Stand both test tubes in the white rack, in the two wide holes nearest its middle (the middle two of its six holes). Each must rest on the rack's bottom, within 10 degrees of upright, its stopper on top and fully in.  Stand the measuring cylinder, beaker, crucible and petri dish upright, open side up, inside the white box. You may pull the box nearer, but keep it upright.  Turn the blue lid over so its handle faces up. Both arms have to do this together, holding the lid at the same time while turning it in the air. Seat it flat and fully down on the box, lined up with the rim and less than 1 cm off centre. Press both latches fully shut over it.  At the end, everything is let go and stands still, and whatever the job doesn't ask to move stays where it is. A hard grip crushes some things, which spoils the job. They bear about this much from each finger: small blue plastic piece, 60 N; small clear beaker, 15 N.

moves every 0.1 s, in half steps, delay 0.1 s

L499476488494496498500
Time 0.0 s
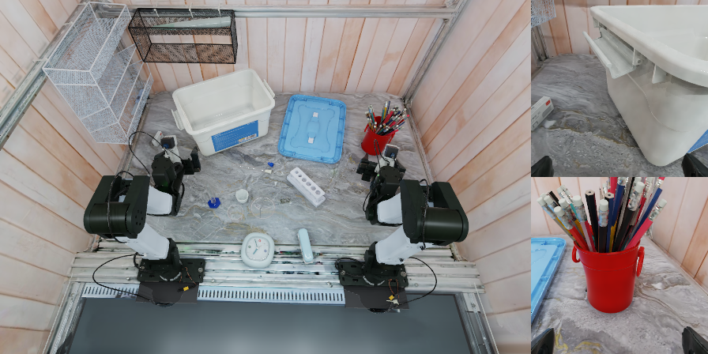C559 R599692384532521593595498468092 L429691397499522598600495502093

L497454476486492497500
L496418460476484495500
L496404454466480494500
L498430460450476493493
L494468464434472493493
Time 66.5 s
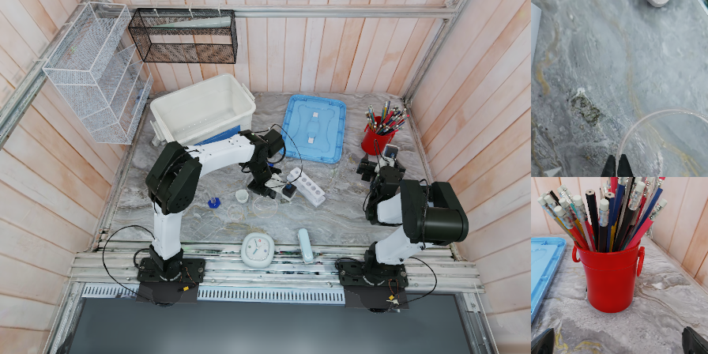C559 R599692384532521593595498468092 L508706354531593479440502420003

L500494500
L500496500
L500496500
L496470504502488496500
L494442508504478494500
L487424519504464494500
L479420525502452496500
L468426536498446500500
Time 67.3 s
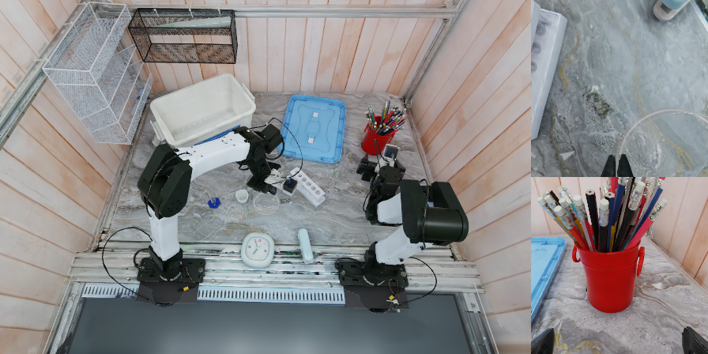C559 R599692384532521593595498468092 L509698355536592485447507415003

L458430544496440500500
L453432553496440500500
L449434557496440498500
L445436563498440496500
L443440565498440496500
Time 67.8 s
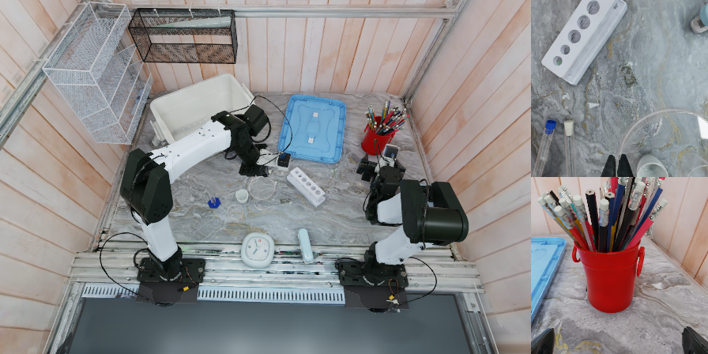C559 R599692384532521593595498468092 L501683366541591500482508402003

L440442571498442496500
L440440575500442496500
L436452579498442496500
L434466582496442498500
L430470586496444498500
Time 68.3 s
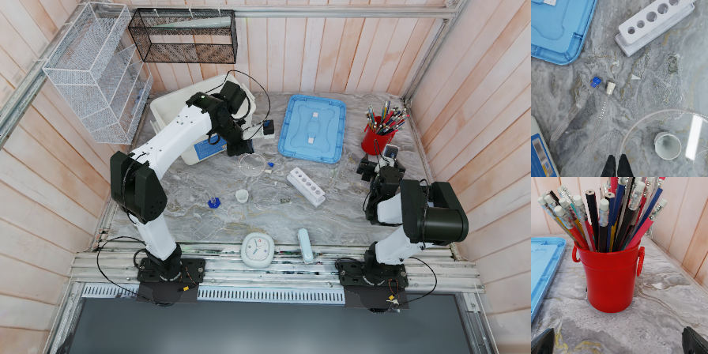C559 R599692384532521593595498468092 L491672380542590514514509401003

L429474592496444498500
L427480596494444496500
L425486596494442496500
L423486598494442496500
L423486600496442496500
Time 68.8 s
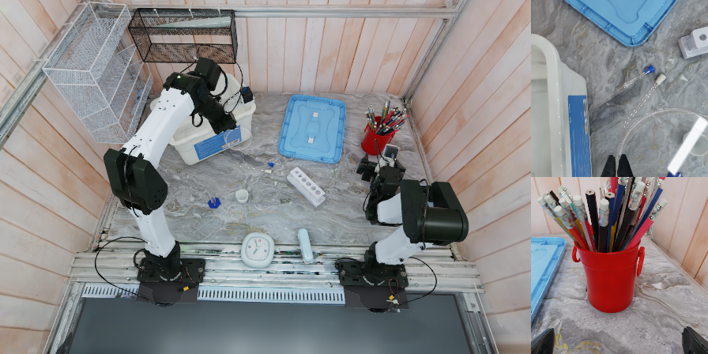C559 R599692384532521593595498468092 L477663397538588530547510412003

L419488604498444496500
L415494605498444496500
L412502607498442494500
L410508609498442494500
L410524609498442494500
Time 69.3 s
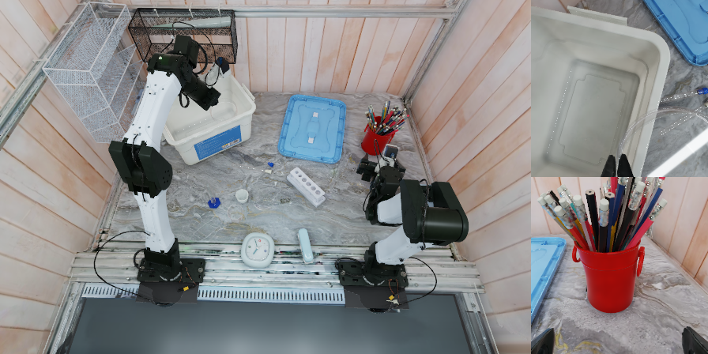C559 R599692384532521593595498468092 L461656418529585544574509433003

L410536607498444494500
L433552588502454494500
L456558572506464494500
L487576551506474496500
L502578544510480495500
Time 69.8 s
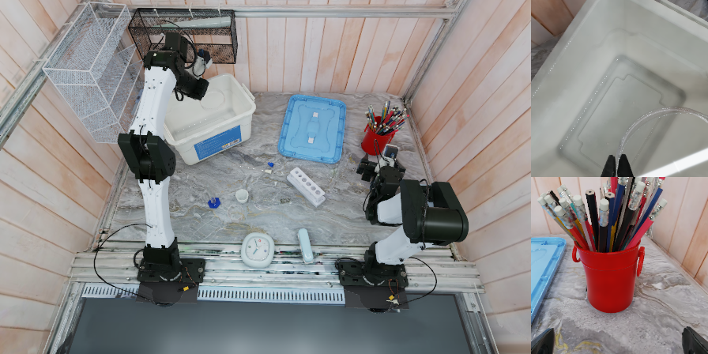C559 R599692384532521593595498468092 L449668433517587546590505457003

L510572542514482497500
L516560545518484497500
L521564549514484499500
L517580547504484500500
L510590536492480502500
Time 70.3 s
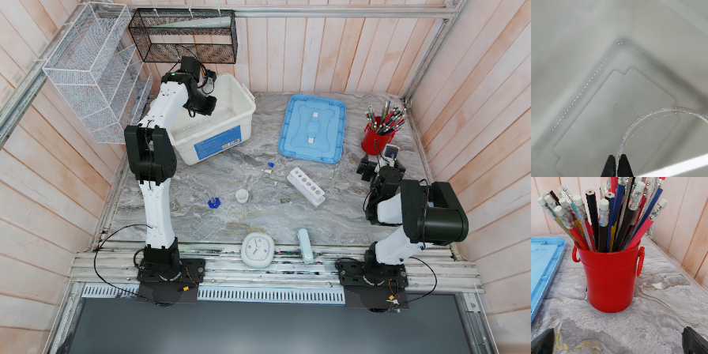C559 R599692384532521593595498468092 L452685436514588546593504464003

L507614520478480505500
L505612514478480507500
L507594510482482507500
L505576516494486504500
L503570524502490502500
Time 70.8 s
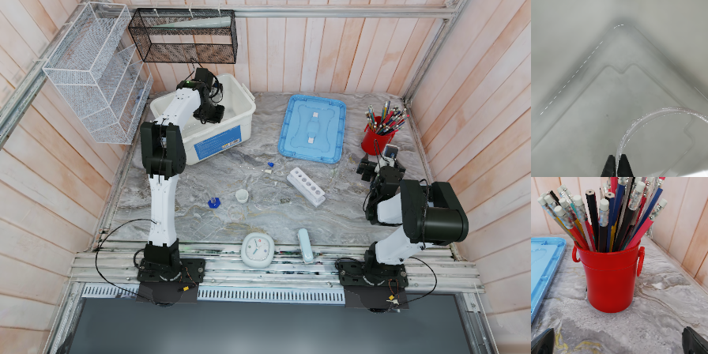C559 R599692384532521593595498468092 L454702437509593536595502470003

L499564524506492502500
L499568518504494502500
L497566512
L499562510
L498554508
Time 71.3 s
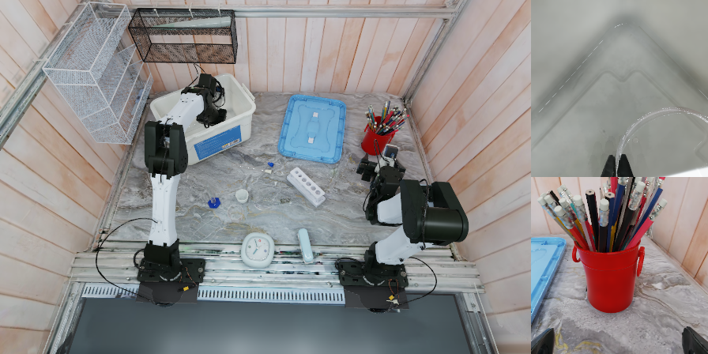C559 R599692384532521593595498468092 L455709440508592538596503472003

L496548508
L498546500496498500500
L498546494492498498500
L498544492492498498500
L496544494492498500500
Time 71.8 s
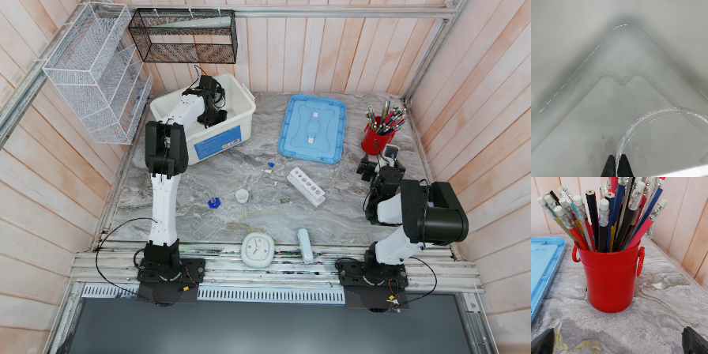C559 R599692384532521593595498468092 L455709440509592539596503472003

L496544494492498500500
L496544494492498500500
L496542494494498500500
L496540494494498500500
L496538494494498500500
L496538496
L496538496
L496536496
L496538496
L496538496
L496538496
L496536496
L496536496
L496534496
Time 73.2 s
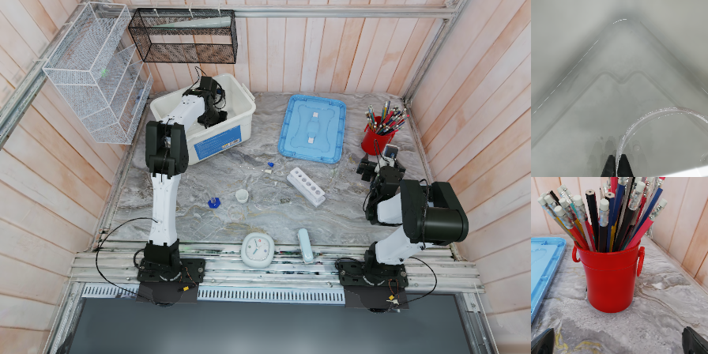C559 R599692384532521593595498468092 L455711440508592538596503472003

L496532496
L496530498
L496526498
L496518500
L498514502
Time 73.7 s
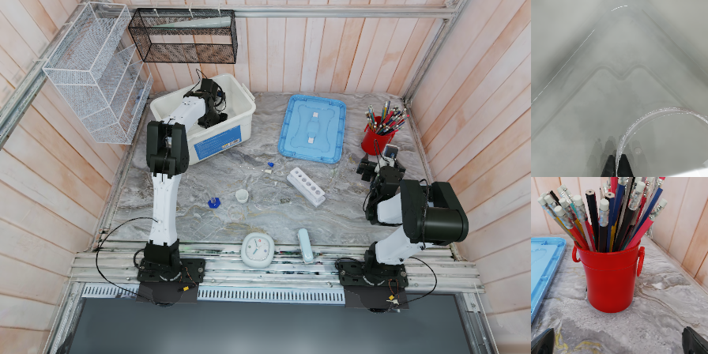C559 R599692384532521593595498468092 L455713439508593536596502472003

L498514502
L498512502
L496512502
L498512502
L498512502
L498512502
L496512502
L496512502
L498512502
L500512500
L500510500
L500510500
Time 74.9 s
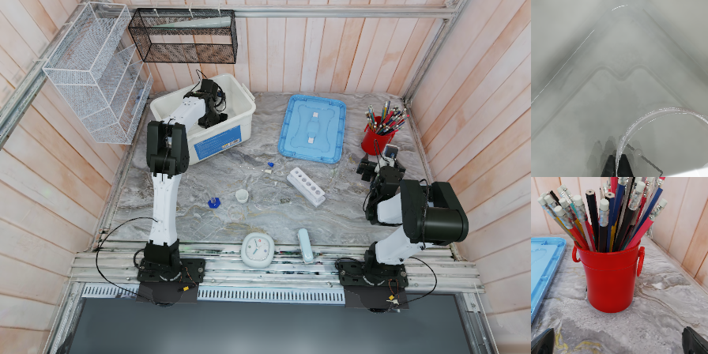C559 R599692384532521593595498468092 L455714439508593537596502473003

L500510500
L500510500
L500510500
L500510498
L500510498
L500510498
L500510498
L498510498498500500518
L498510498498500500518
L500508498498500500511
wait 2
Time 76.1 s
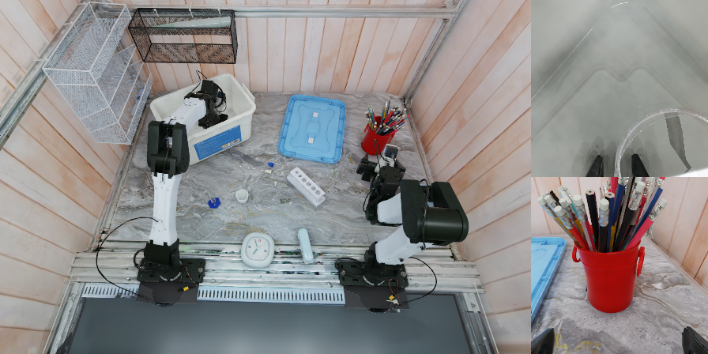C559 R599692384532521593595498468092 L455715439508593536596502473020

hold
L498476494
L497454490496500500500
L497424490498500500500
L498396494504500500500
L494380494512506497500
L487368489518510495500
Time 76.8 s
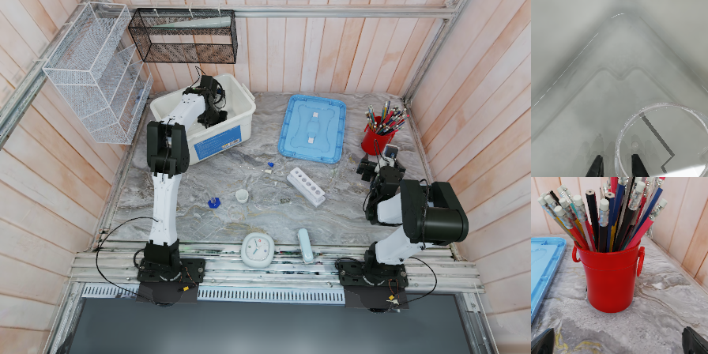C559 R599692384532521593595498468092 L455710439509593535596501473020

L483344491530516492500
L476328495538518492500
L471320489534520496500
L471322484528520499500
L477338479516520501500
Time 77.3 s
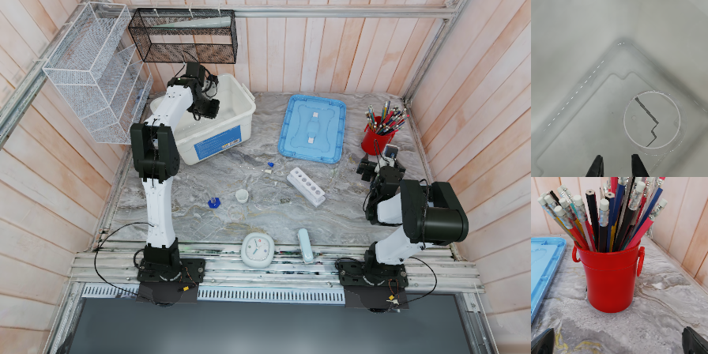C559 R599692384532521593595498468092 L452689437515588545594501467020

L479348475508520502500
L489352450504510506500
L496380424497500512500
L514440385487490515500
L525452366491480515500
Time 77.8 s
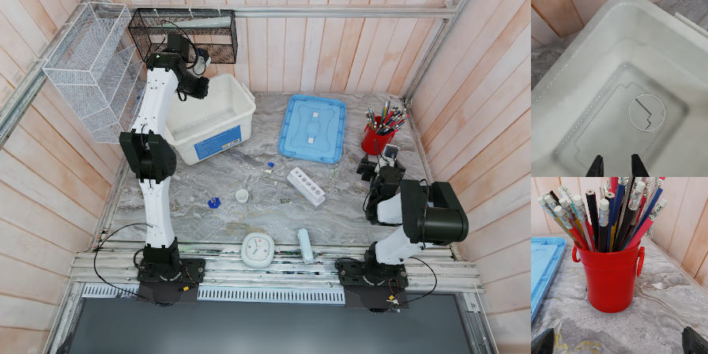C559 R599692384532521593595498468092 L449665432515586548593505463020

L536458350495478510511
L535452362502476508511
L525464374506474506515
L524486381502472504510
L522502377498472504514
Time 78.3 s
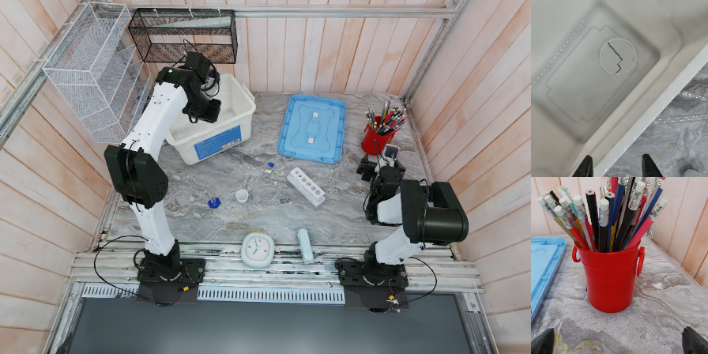C559 R599692384532521593595498468092 L459665404506592539595506470037

L521504373496472504509
L517506369496472506514
L515508365496472506510
L509514363494472506514
L503522364492470508509
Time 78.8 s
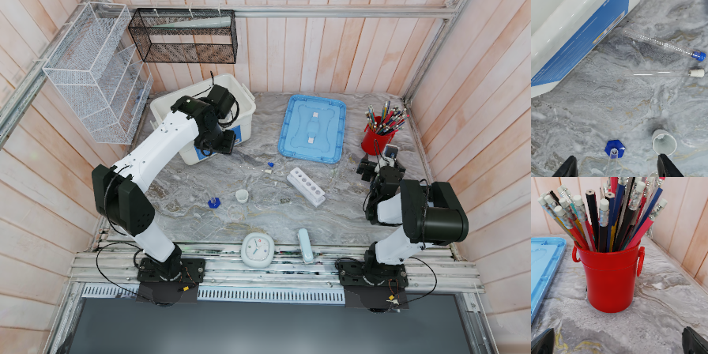C559 R599692384532521593595498468092 L467672378500595532598507479059

L501526370492470506514
L501530372494470506510
L512534383496470498508
L522538395500470492500
L515550409495470488500
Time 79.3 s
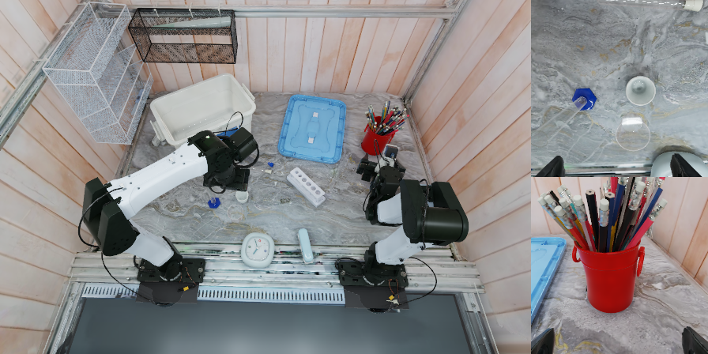C559 R599692384532521593595498468092 L475683349495597523599507490078

L510562421493470486500
L500564458493476488500
L495562486498482492500
L498542506502490494500
L501528510
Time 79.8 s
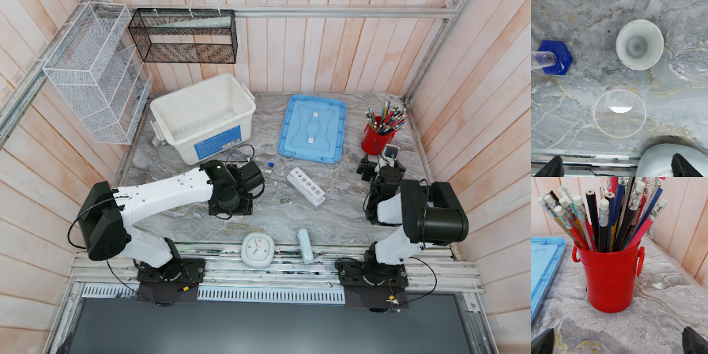C559 R599692384532521593595498468092 L476696339497598518600503500078

L503510514
L501502512504498498500
L496498506
L492496502
L488498501
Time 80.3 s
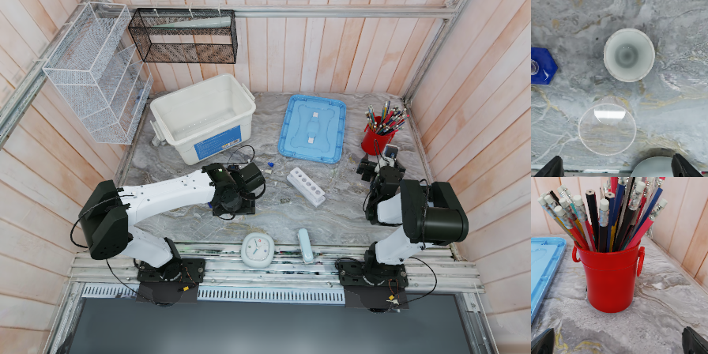C559 R599692384532521593595498468092 L478699341501598520600499501078

L484498499
L484498497
L482498497500498506500
L482498497500498506500
L484498497500498506500
L482498497500500506500
L484498497500500506500
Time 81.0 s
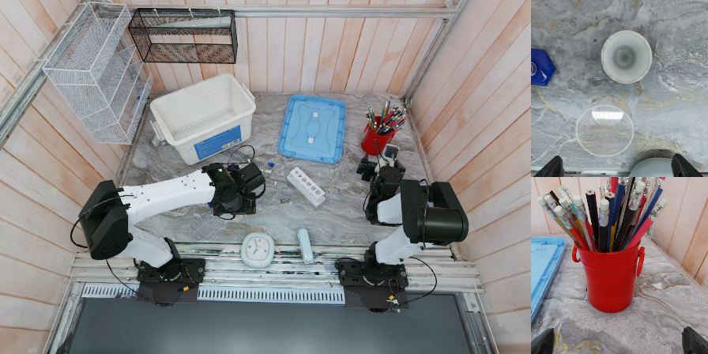C559 R599692384532521593595498468092 L478699341501598521600498502078

L484498497500500506500
L484498497500500506500
L484498497500500506500
L478504497498500508500
L472510497499500510500
L472522499499500510500
L476530505498500508500
L486534509500500504496
L493534512
L499524512
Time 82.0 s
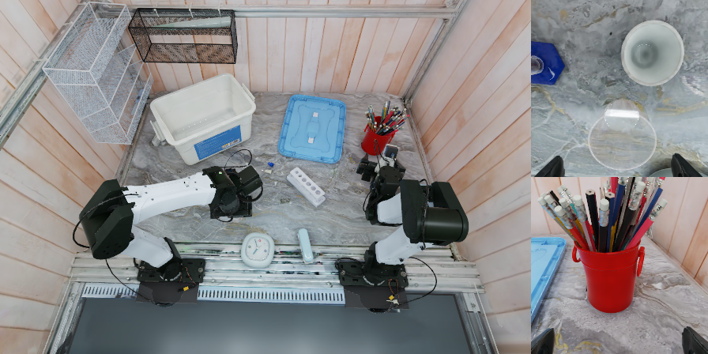C559 R599692384532521593595498468092 L475704341497598518600502504076

L501520512
L503516512
L498516508
L496512508
L496508508
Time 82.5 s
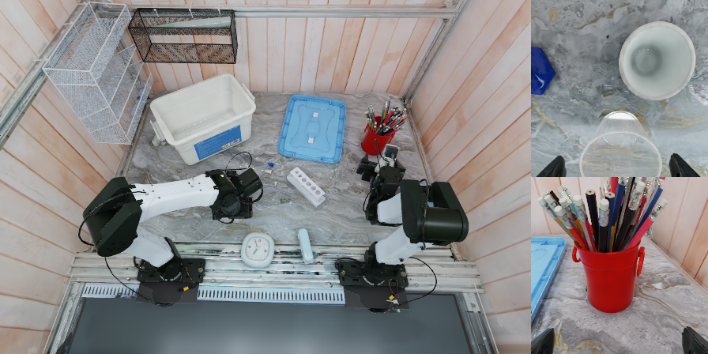C559 R599692384532521593595498468092 L475708342498598519600501504075

L496506506500504502495
L496504504500504504495
L494502502500504504495
L494502500500504504495
L494500502500504502495
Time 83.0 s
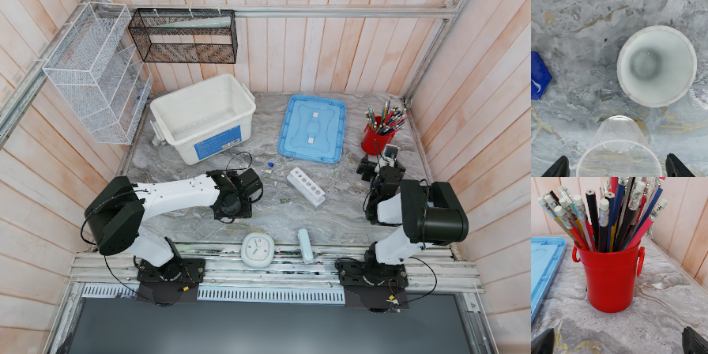C559 R599692384532521593595498468092 L475709343498598519600501503068

L494500502500502502495
L494500500500502502495
L494500500500502502495
L494500500500502502495
L494500500500502502495
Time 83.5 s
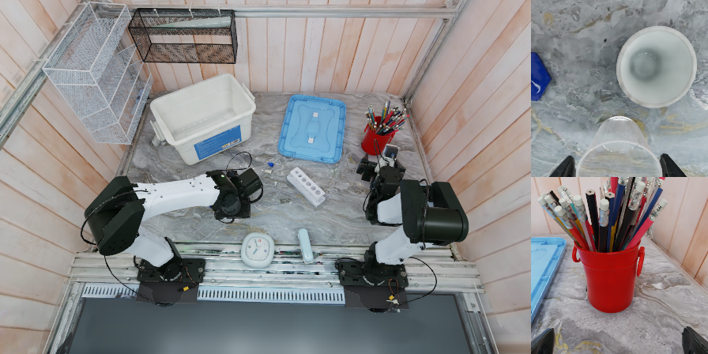C559 R599692384532521593595498468092 L475709343498598519600501503059

L494500500500502502495
L494500500500502504495
L496498500500502502495
L496498502
L496498502
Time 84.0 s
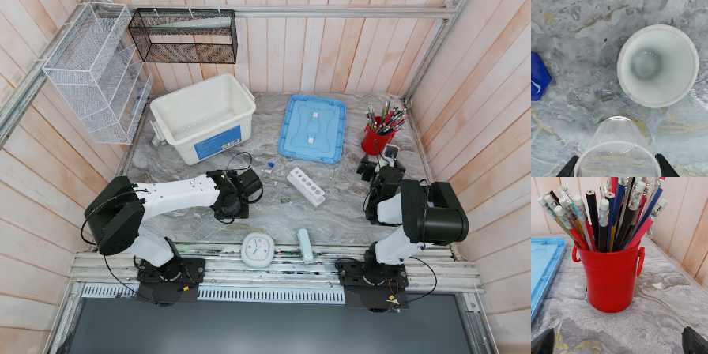C559 R599692384532521593595498468092 L475710343498598519600501503052

L496498502
L496498502
L494496500
L492494498498500504500
L498496502500500502500
L504498504502500500500
L504498504
L504498504
L504498504
L504498504
L502498504
L502498504
L502498504
L504498504
L504498504
L502498504
L502498506
L502498504
L502498504
L500478500500500500500
L496458494498500500500
L496426494
L496400494
L495376510508496492500
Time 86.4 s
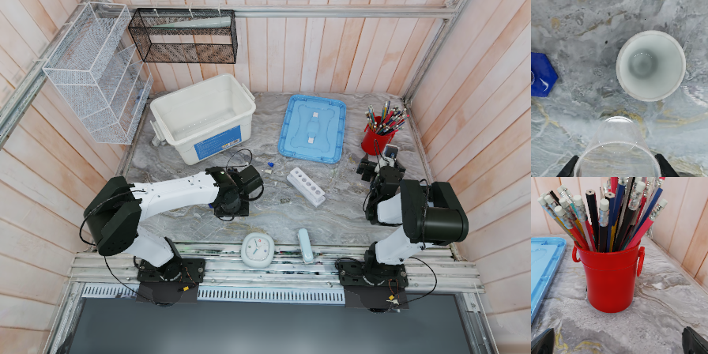C559 R599692384532521593595498468092 L476704343498598519600502502052

L491366522515490487500
L478372541515488485500
L471378556513488483500
L460396572509486487500
L460410578507490490500
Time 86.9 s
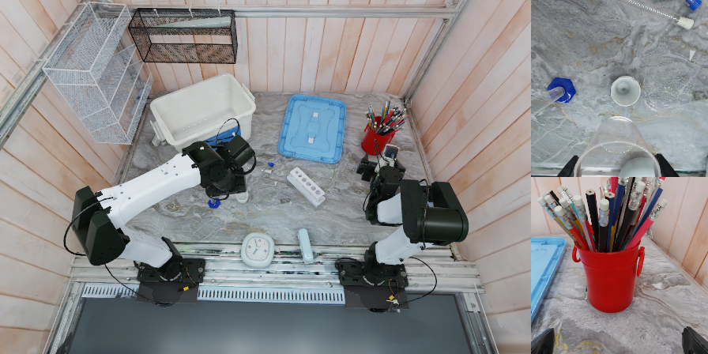C559 R599692384532521593595498468092 L475680353506596529599490511052

L458420582505492490500
L459428588506494492500
L457432592506494492500
L455434595506494492500
L453440597506494492500
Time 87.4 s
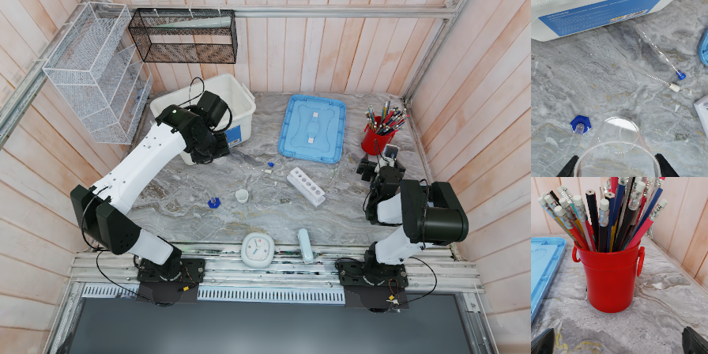C559 R599692384532521593595498468092 L463664376507593536596484524052

L451446599506494494500
L447452599504494496500
L445458599504492496500
L437468599504490500500
L431476600502488504500
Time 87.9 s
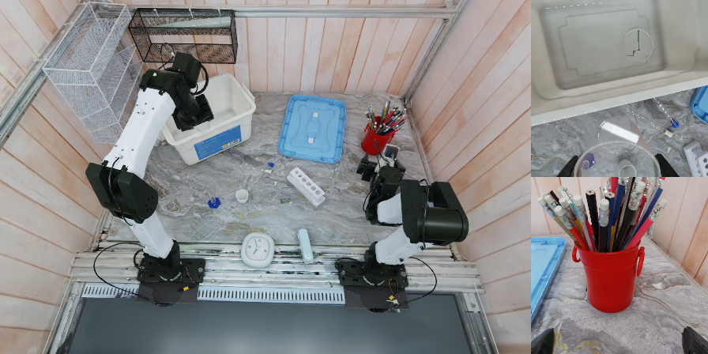C559 R599692384532521593595498468092 L450656399503592540592482535052

L429490596501486510500
L425502592499486514500
L440536569495488514500
L455562554493490512500
L475584527488494509500
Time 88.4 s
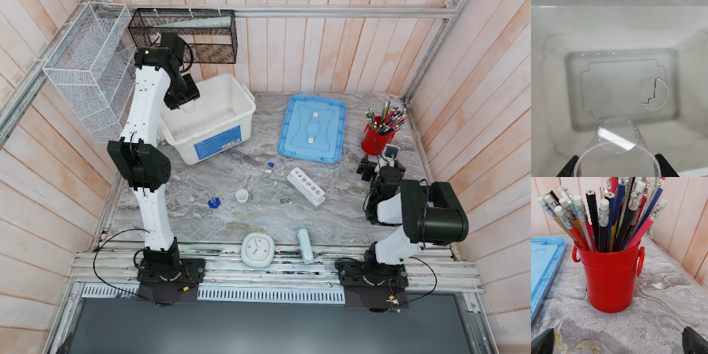C559 R599692384532521593595498468092 L438659417494592538589488544052

L489592519488496505500
L493598514488496503500
L493596518492496500500
L495590518492494500500
L493588518492494500500
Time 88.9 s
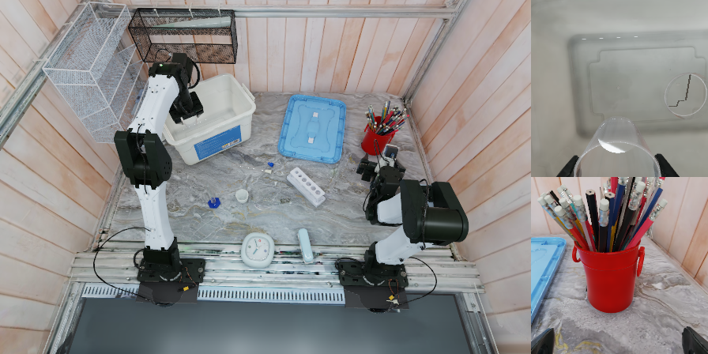C559 R599692384532521593595498468092 L436681417490597524588498547052

L495582516492494500500
L493582510492494502500
L492576506492494502500
L492572506494494502500
L492562508
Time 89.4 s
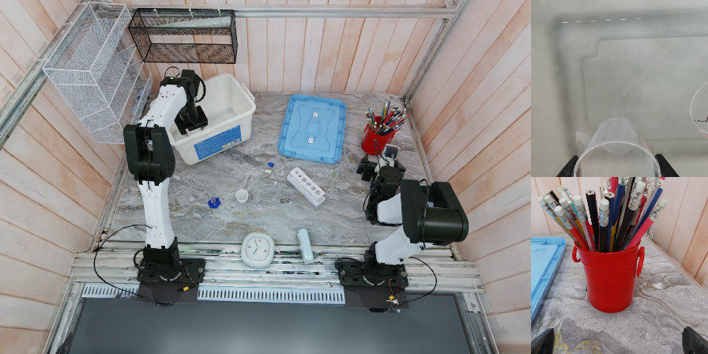C559 R599692384532521593595498468092 L435696418488598517588503547052

L492556508
L493544510
L495538510
L493532510
L494528506
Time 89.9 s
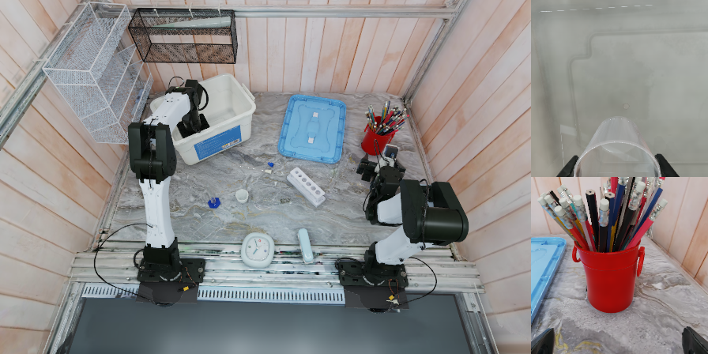C559 R599692384532521593595498468092 L435706418488598515588503548052

L494522504
L494516502
L498512500500498498500
L502510498498500496500
L502510496
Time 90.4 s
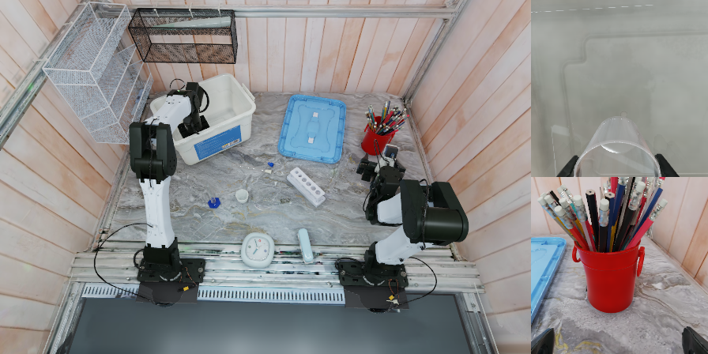C559 R599692384532521593595498468092 L435708419488598517588503548052

L502510496
L502508496
L502508496
L502508496
L502508496
L502508496
L502508496
L502508496
L502508496
L502506496
L502506496
L502506496
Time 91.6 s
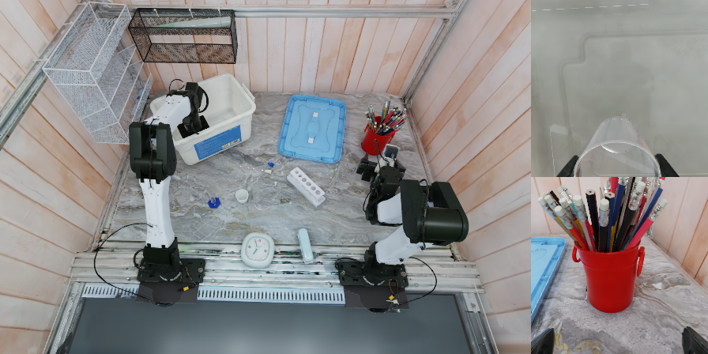C559 R599692384532521593595498468092 L435709419489598516588502548052

L502506496
L502506496
L502506496498500500515
L502506496498500500515
L502504498500500500509
L500496502
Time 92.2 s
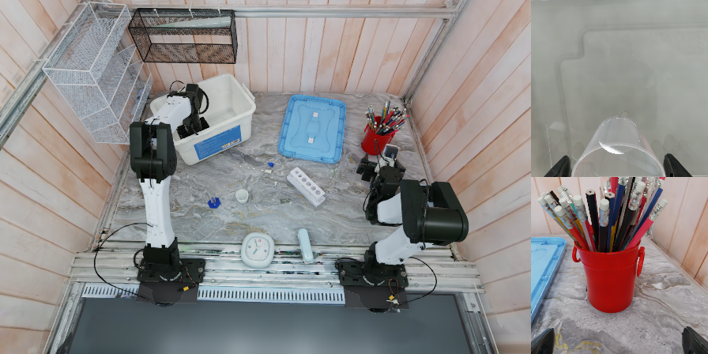C559 R599692384532521593595498468092 L435710418490598514588502548066

L500490504
L500486508
L498468502502500502500
L498448498
L496428500
L496412504
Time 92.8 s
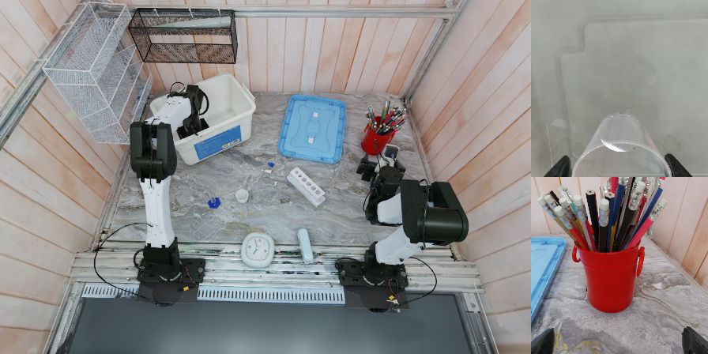C559 R599692384532521593595498468092 L436709417490599512588503548066

L498382506512500499500
L500356504520500499500
L502344498524502499500
L504334492528502497500
L506322492534504496500
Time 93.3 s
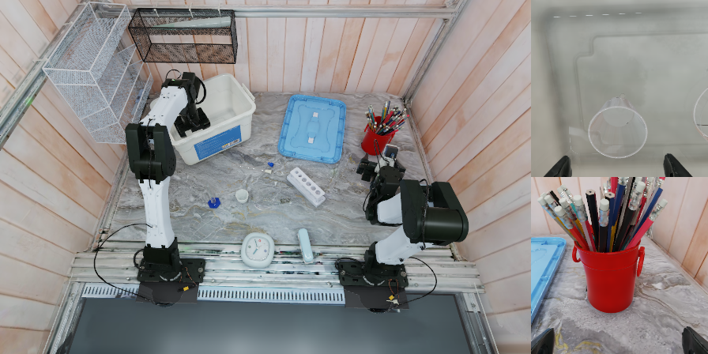C559 R599692384532521593595498468092 L436694418491598518588500548066

L507318490538506498500
L509316487540506498500
L509314485542508498500
L524354457530516506500
L540396426517526517500
